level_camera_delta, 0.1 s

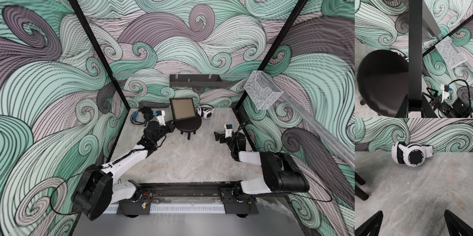R 337 693 443, -21 37 90, 98 8 20, 88. L -14 523 421, 64 11 76, 58 -72 -39, 15. Camera 795, 0 76 65, 100 0 0

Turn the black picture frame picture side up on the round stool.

R500500500 L503474490548507547485
